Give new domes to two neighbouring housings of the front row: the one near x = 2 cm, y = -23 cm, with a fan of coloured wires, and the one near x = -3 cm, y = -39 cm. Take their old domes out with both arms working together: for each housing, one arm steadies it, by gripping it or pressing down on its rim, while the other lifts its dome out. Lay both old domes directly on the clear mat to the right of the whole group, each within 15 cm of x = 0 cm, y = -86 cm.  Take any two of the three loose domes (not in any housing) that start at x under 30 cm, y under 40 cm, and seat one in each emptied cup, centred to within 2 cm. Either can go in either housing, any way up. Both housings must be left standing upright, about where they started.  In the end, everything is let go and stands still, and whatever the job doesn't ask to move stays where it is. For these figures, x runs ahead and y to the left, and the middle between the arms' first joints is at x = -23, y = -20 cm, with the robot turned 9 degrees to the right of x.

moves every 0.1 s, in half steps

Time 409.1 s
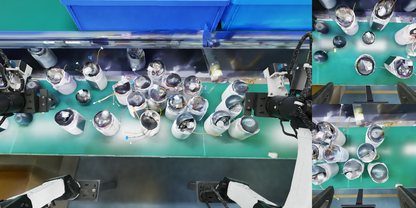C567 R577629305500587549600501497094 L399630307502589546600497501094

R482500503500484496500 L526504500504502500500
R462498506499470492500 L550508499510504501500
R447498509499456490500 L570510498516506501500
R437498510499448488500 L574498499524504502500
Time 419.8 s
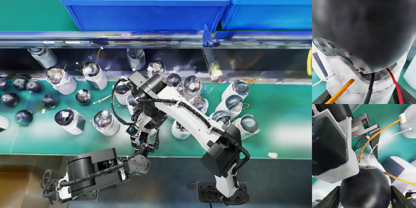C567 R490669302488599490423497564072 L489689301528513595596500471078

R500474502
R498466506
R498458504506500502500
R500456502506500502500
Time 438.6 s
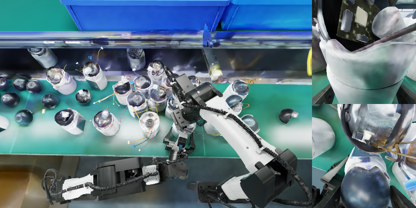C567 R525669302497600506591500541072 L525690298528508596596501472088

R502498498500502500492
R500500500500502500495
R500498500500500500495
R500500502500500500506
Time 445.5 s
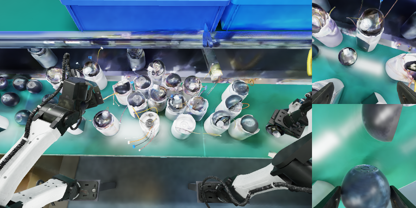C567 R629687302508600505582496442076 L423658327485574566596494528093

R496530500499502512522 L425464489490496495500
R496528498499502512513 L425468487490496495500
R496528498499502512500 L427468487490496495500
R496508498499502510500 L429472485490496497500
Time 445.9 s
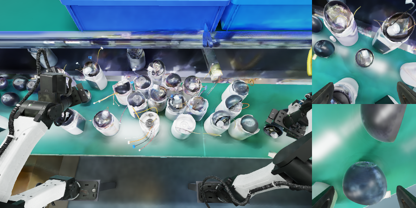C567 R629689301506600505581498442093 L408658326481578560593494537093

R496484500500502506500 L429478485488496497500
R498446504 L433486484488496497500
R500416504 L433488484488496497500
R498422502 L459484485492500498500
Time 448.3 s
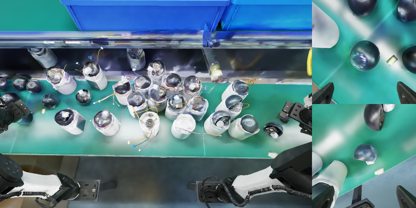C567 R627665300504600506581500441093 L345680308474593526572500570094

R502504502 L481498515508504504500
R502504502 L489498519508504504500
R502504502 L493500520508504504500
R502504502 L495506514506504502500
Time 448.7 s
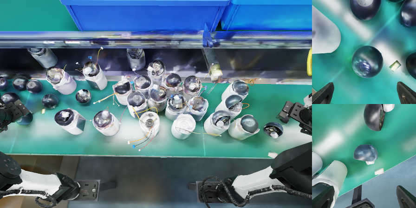C567 R627665300504600506581500441093 L342682309472592528571500570094

R502504502 L499510510
R502504502 L499508512
R502504502 L497506512
R502504502 L497502512
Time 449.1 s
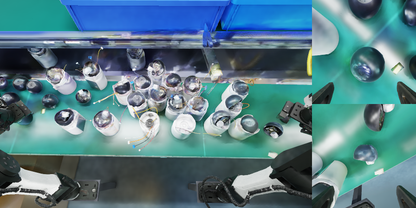C567 R627665300504600506581500441093 L342685310472592528571500570094

R500504502 L499498508
R500504502 L502494506
R500504500 L502492506
R500504500 L504490506
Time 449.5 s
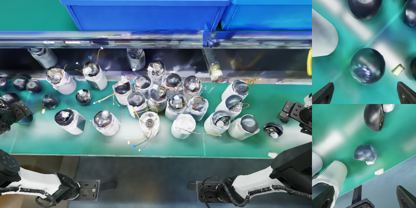C567 R627665300504600506581500441093 L341686310472592528571500570094

R500504500 L504490506
R500504502 L502490504
L502490504
L502492502
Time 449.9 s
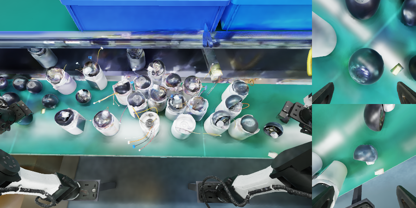C567 R627666300504600506581500441093 L342686310473592529572499569094

L500492502
L500492502
L500492502
L500492502
L500492502
L500492502
L500492502
L500492502
L500492502
L500494500
L500496500
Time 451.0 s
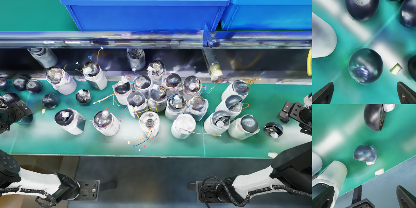C567 R627666300504600506581500441093 L342685310473591530573499569094

hold
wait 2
L494516508
L487528513
L489530513
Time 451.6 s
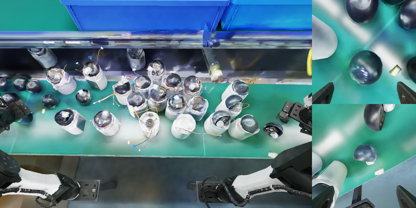C567 R627666300504600506581500441093 L341684311471591531573499569094

L489542513
L489552511494500496500
L491556509494500496500
L494548508494500496500
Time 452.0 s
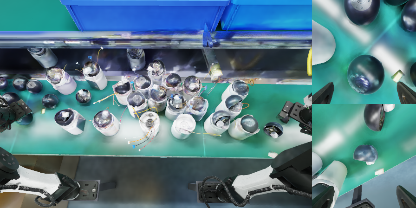C567 R627666300504600506581500441093 L340688313471590531573499569094

L494542506
L496544504494500496500
L496550502494500496500
L498550502494500496500
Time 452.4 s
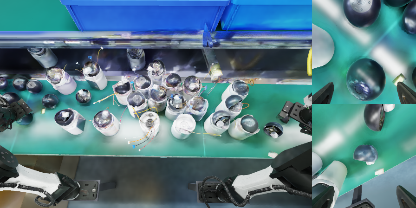C567 R627666300504600506581500441093 L339689314471590532573499569094

L500548500494500496500
L502550498494500496500
L502548496492500494500
L504546494492500494500
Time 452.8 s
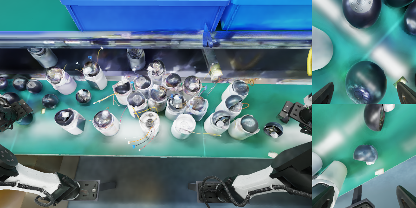C567 R627666300504600506581500441093 L338691315470590533573499569094

L504540496492500494495
L504536496492500494495
L504538494492500494492
L504538494492500494492
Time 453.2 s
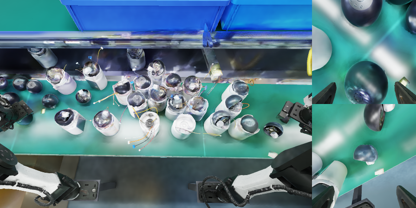C567 R627666300504600506581500441093 L338692314471590531573499569085

L502530496494500496492
L502518498496500498492
L500506498498500500492
L500502498500500500492
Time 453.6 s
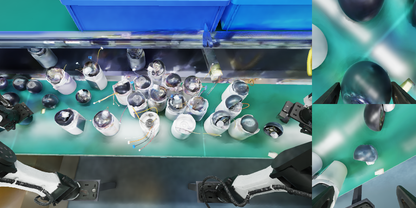C567 R627666300504600506581500441093 L338695314473591530573499569073

L500502498500500500492
L500502498500500500492
L502502498500500500495
L502502498500500500495
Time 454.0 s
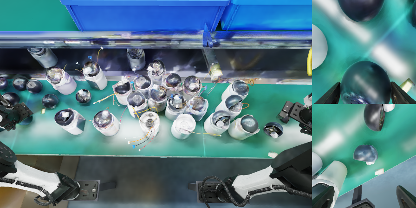C567 R627666300504600506581500441093 L338695314473591530573499569072

L502502498500500500506
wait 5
L504486494
L506468492
L511442487
L515418481
L535384488498506500500
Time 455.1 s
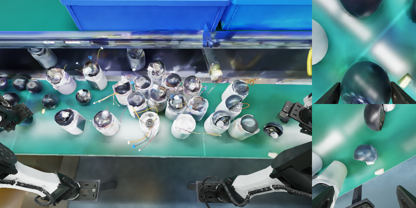C567 R627666300504600506581500441093 L340694313474592528573499569072

L546358503500514500500
L559352520500520502500
L577364525498528500500
L589390522494530496500
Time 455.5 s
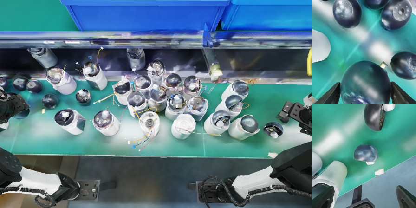C567 R627666300504600506581500441093 L347676317476592531579500561072

L589406514492528494500
L587414512494526496500
L587414514496526496500
L589412514500526496500
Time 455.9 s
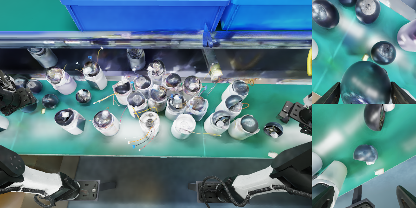C567 R627666300504600506581500441093 L359669322483594529587500550072

L587410514502526498500
L589412512504526498500
L592414510504528498500
L594416508504528498500
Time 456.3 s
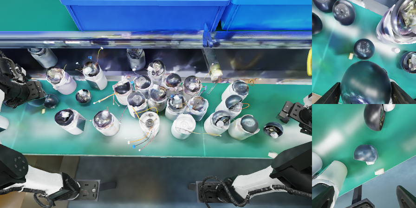C567 R627666300504600506581500441093 L370664326487595530592500539072

L594416506506528496500
L594420500506526496500
L594422496506526496500
L597424492506526498500
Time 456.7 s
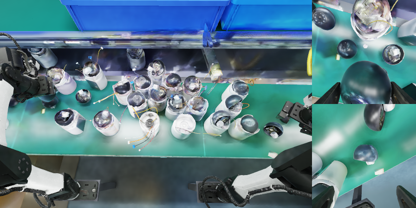C567 R627666300504600506581500441093 L385658330493595531597499524072

L597424492506526496500
L597426486508526497500
L595428482508526497500
L596432478508526497500
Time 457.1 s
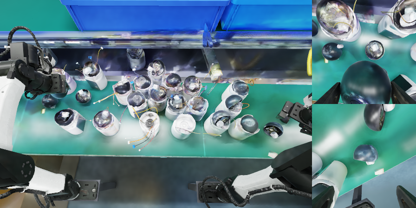C567 R627666300504600506581500441093 L399655331498595532600499509072

L596432476508526497500
L594434474508524495500
L592434470508524495500
L592436466508524495500
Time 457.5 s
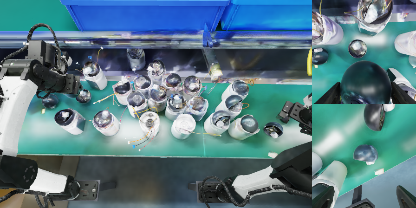C567 R627666300504600506581500441093 L412652331503595532600498496072

L592436464508524495500
L591438462508524493500
L589440462508522493500
L587440457508520493500
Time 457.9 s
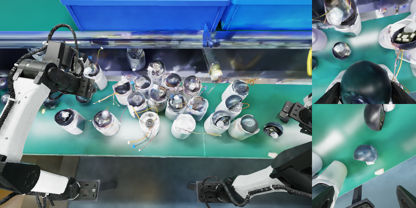C567 R627666300504600506581500441093 L428651328509595531598498478072

L587440457508520493500
L585442455508520493500
L581442455508520493500
L579446453508520493500
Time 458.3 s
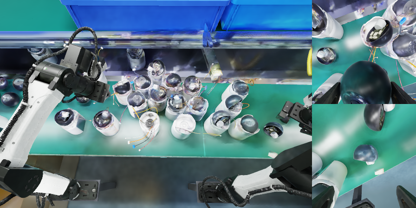C567 R627666300504600506581501441093 L441650325513594530594497466072

L579446453509520491500
L579448451509520491500
L577450453509518491500
L579452455509518491500
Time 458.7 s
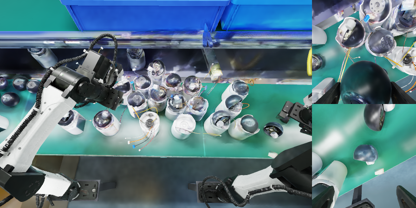C567 R627666300504600506581501441093 L457649318519594528587497452072

L579454457511518491500
L579460461511520491500
L578466465510520493500
L578474471510518493500
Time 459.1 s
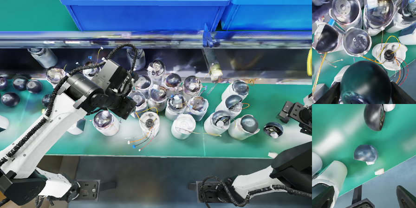C567 R627666300504600506581501441093 L469649311524594525579496439072

L582482475510518493500
L581496481510518493500
L577502485512516493500
L555496493510510493500
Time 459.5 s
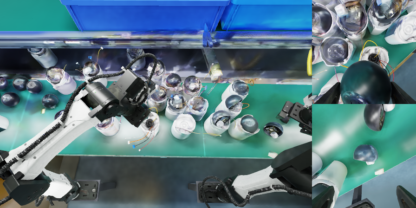C567 R627666300504600506581501441093 L482650306529593524571496430072

L542506495508508497500
L534514496508506499500
L532520494506508500500
L531518492506508500500
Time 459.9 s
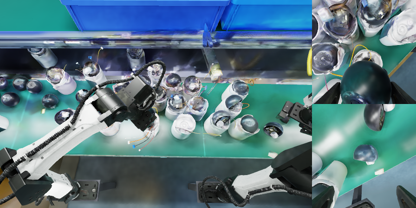C567 R627666300504600506581501441093 L487654304530592523567497426072

L520504501508504499500
L512502503508502499500
L508502504508500499500
L506504504506500498500
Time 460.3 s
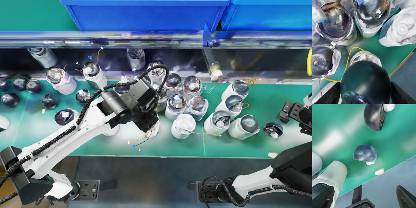C567 R627666300504600506581501441093 L488657304530592523567497425072

L506504502506500498500
L506502502506500496500
L506504502506500496500
L506496502506500496500
